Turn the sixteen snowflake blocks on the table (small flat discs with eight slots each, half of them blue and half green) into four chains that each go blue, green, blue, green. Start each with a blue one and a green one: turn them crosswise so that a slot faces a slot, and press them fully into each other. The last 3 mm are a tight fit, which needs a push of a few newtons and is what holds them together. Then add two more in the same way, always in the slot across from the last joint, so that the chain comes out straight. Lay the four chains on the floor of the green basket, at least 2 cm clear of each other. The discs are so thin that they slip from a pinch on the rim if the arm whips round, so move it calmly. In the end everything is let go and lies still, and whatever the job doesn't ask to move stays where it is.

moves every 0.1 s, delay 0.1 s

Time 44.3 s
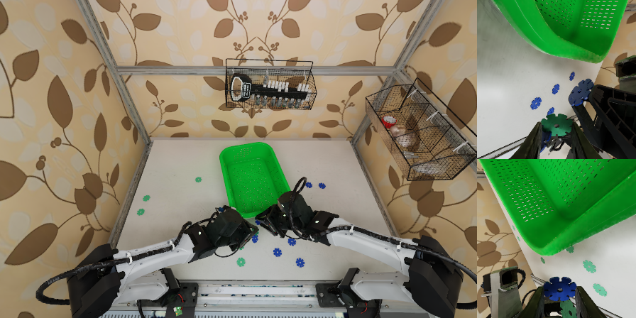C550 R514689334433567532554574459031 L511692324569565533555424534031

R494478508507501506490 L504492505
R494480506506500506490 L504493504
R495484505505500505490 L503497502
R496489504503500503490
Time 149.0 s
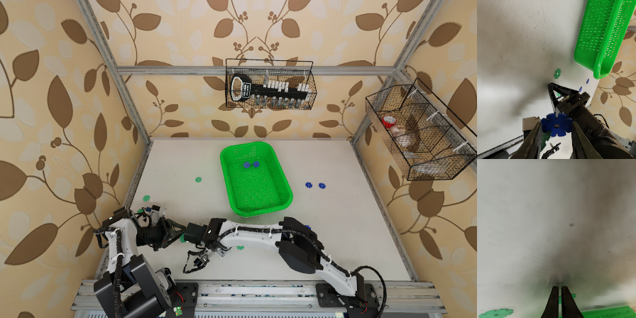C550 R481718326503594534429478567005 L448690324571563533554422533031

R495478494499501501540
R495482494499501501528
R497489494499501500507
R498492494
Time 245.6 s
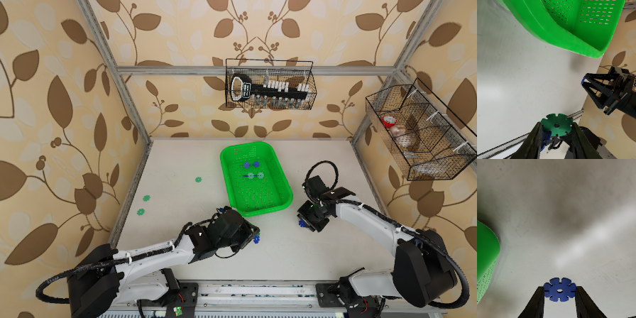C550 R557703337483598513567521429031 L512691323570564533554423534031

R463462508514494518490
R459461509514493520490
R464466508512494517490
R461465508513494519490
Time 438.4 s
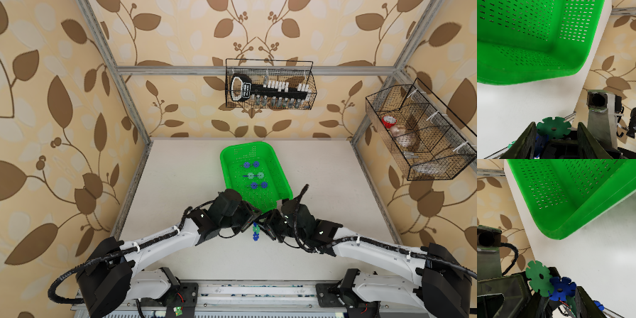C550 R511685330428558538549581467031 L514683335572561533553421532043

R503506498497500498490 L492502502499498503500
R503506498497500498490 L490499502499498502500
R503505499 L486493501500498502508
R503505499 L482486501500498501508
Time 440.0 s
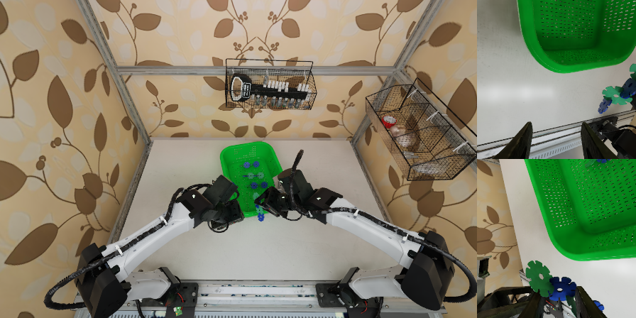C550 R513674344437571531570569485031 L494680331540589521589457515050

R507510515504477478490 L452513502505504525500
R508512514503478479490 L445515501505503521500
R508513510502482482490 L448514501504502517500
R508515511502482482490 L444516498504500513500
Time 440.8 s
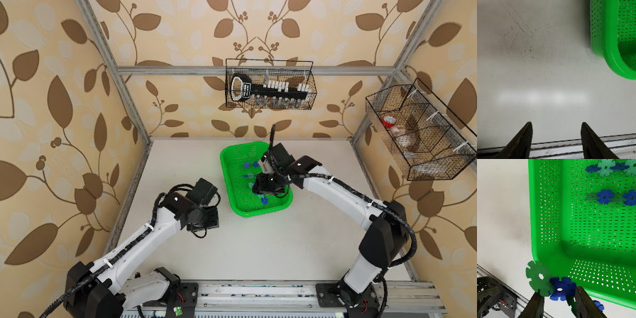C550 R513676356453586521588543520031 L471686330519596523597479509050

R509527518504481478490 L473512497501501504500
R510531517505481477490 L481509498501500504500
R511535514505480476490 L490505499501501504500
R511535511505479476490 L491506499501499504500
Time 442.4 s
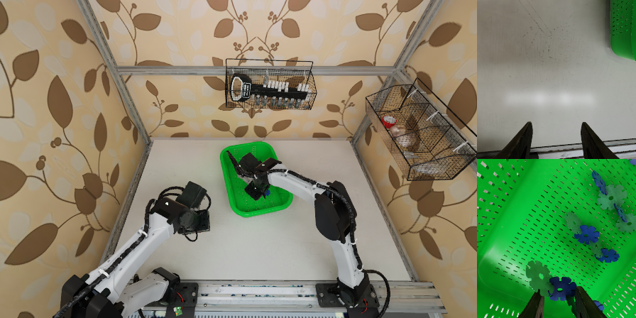C550 R515705371495596527568483571031 L463690329516596523598482507050

R505522495497499495490
R505522496497499495490
R506523495497499494490
R507524494496499494490
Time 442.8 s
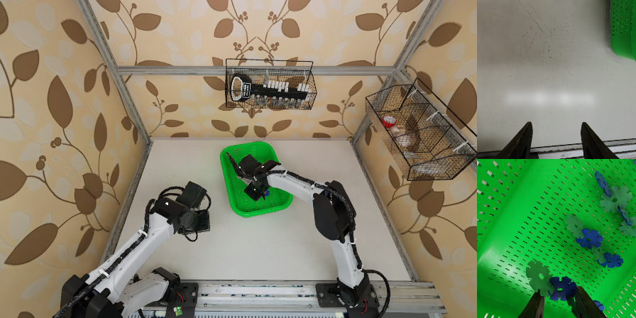C550 R515707372494596528568483572031 L463690329516596523598482507050

R508524493496499494490
R508521493496499494490
R508519492496499494490
R508517493496499494490
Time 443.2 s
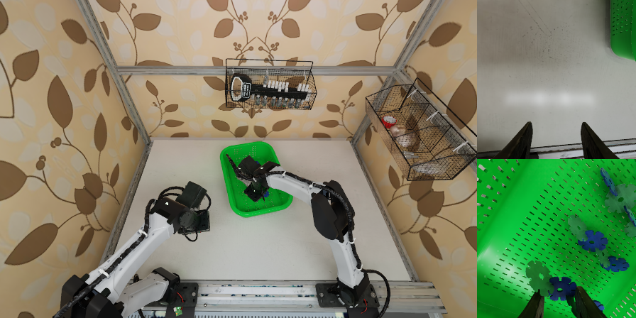C550 R515709372495596528567483572031 L463690329516596523598482507050

R508517493496499494490
R508517492496499494490
R508516493496499494490
R507514493496499495490
R506509494497500496490
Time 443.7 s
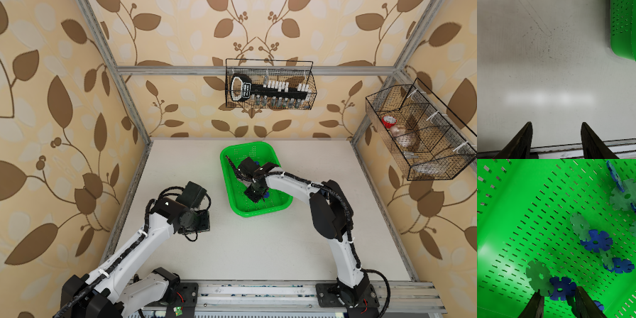C550 R516712372497596527567482572031 L463690329516596523598482507050

R504504495
R502501496
R501500497
hold
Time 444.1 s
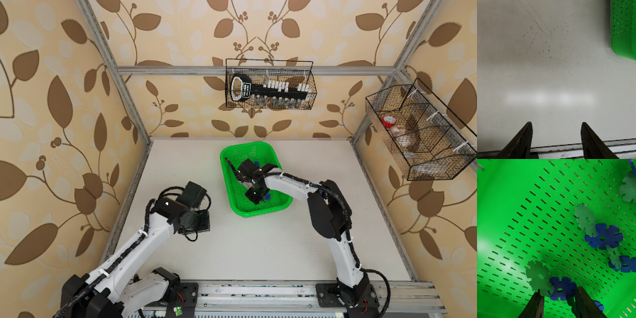C550 R517714371499597525566482573031 L463690329516596523598482507050

hold
hold
hold
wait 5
R499498501500500501536
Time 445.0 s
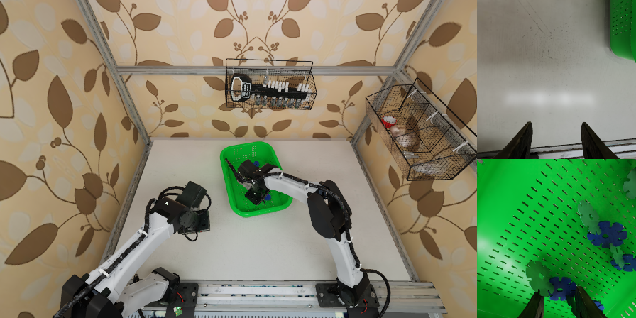C550 R517714370500597525566482573031 L463690329516596523598482507050

R499498501500500501536
R499497500501500501523
R499496500
R499493500
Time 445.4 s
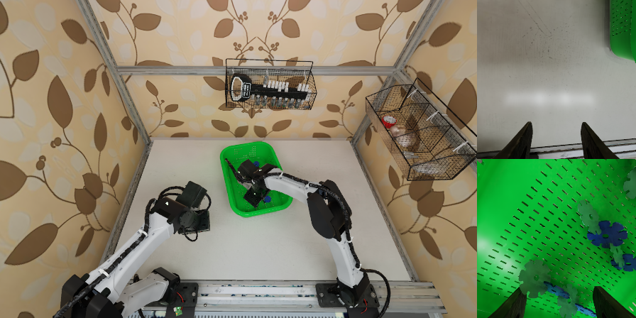C550 R517714370500597524566482573066 L463690329516596523598482507050

R498487501
R499478499
R499469498
R501455496502503503492
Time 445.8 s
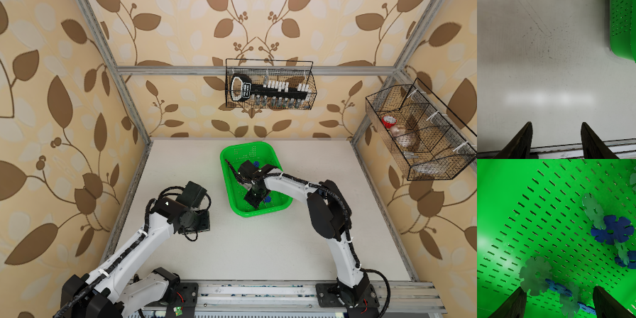C550 R518714368502598522566482573066 L463690329516596523598482507050

R504441496503507506492
R513438492503514509488
R521442489501519511492
R530453485500523512495
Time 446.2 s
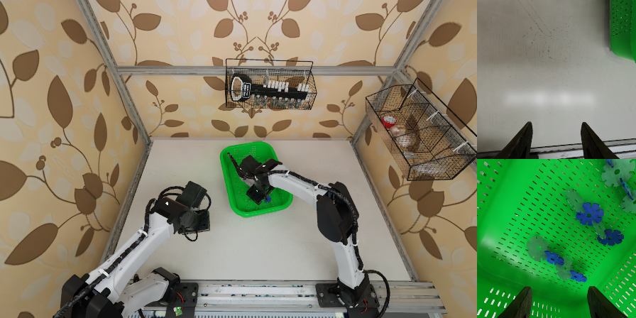C550 R519702366500597524571483568053 L463690329516596523598482507050

R537465482497524512500
R529479487497519509500
R526481488498518510500
R527482486498519511500
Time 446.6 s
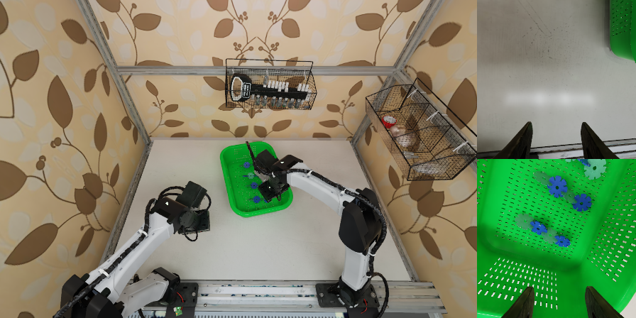C550 R529692362497597524585490552051 L463690329516596523598482507050

R522485489499515510500
R525479491501518511500
R527480490501519512500
R522485491500516510500
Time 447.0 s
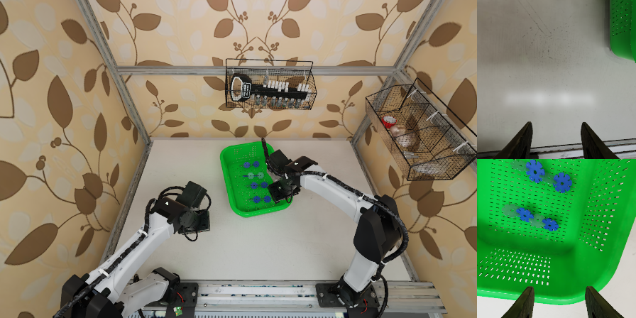C550 R537689357495597522593497537051 L463690329516596523598482507050

R525484492500517511500
R526484491500519512500
R522489491500515510500
R525486491501517510500
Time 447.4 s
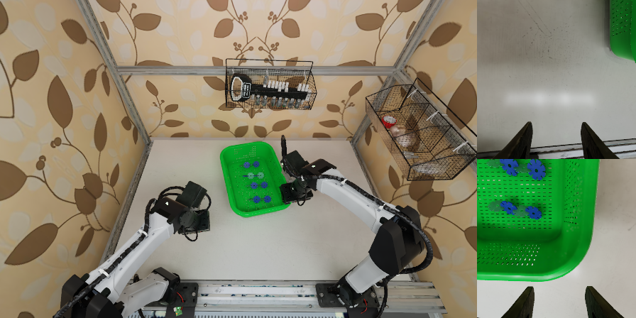C550 R547686353492597522598504519051 L463690329516596523598482507050

R526486489501517511500
R521490490500514510500
R522489492500513509500
R518490493500511508500
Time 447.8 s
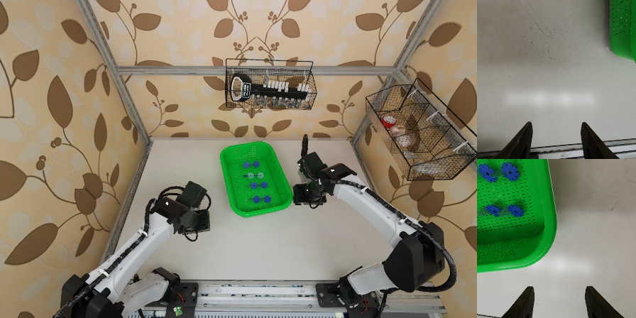C550 R556683350488596525599512501051 L463690329516596523598482507050

R518493491499510507500
R517492492500509507500
R510493494500506506500
R508494495501503505500
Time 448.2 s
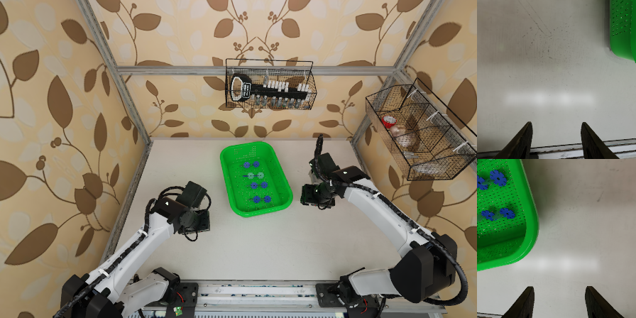C550 R562682347487596525598516491051 L463690329516596523598482507050

R507495496501501504500
R508495496501500503500
R508494497
R507494497
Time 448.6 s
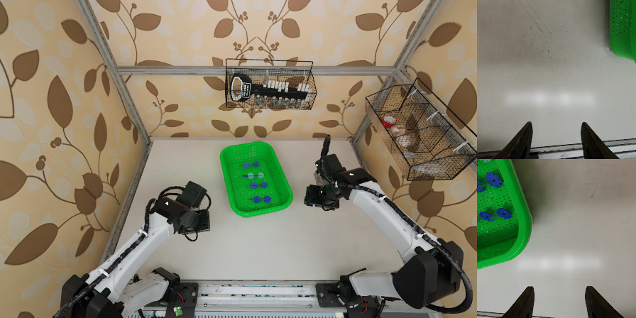C550 R564682346486596525598517489051 L463690329516596523598482507050

R507495496
R505495496
R503495498501498502500
R501495499501498502500
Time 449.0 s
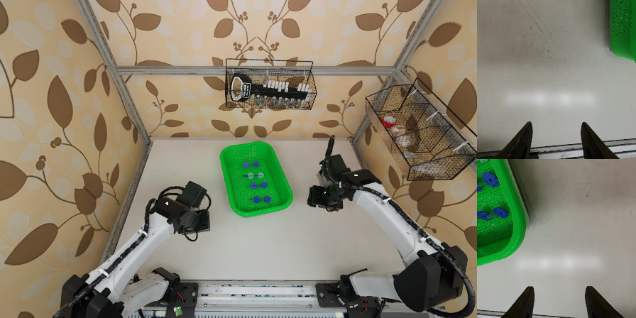C550 R566681345486596525598517489051 L463690329516596523598482507050

R500496500
R500496501501498502500
R500496501502499502500
R499496501502499502500
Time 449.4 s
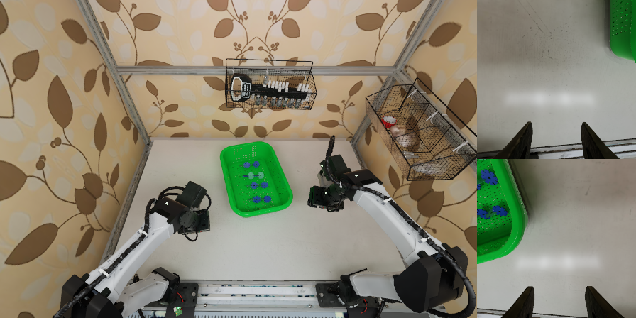C550 R567681345486596524598517489051 L463690329516596523598482507050

R499496501502499502500
R499496501
R499498502
R499499502
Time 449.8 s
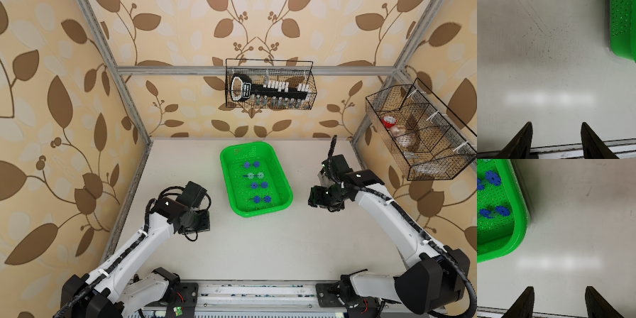C550 R567680345485596525598518490051 L463690329516596523598482507050

R499499502
hold
hold
hold
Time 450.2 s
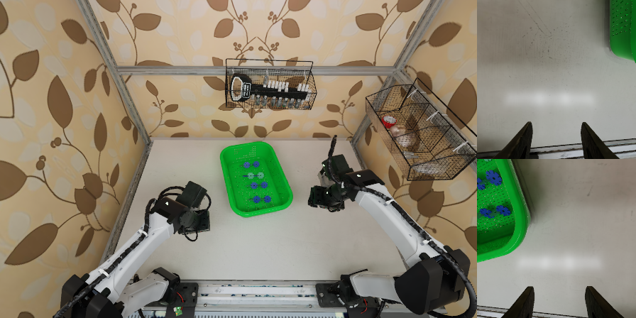C550 R566680345484596525598519490051 L463690329516596523598482507050

hold
hold
hold
hold
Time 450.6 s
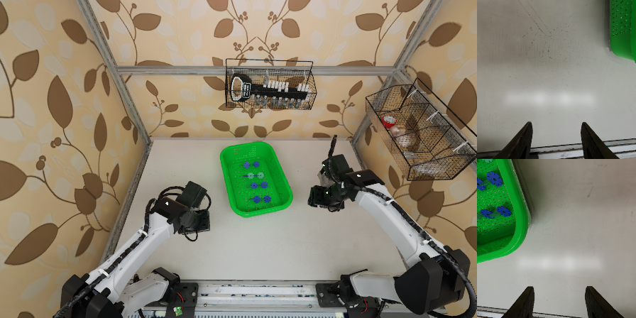C550 R566680345484595525598519490051 L463690329516596523598482507050

hold
hold
hold
hold
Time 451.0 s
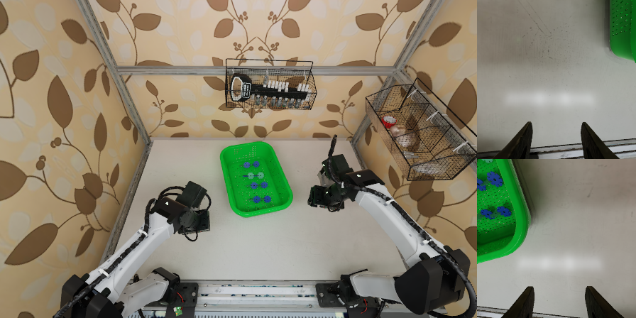C550 R566680345484595526598519490051 L463690329516596523598482507050

done
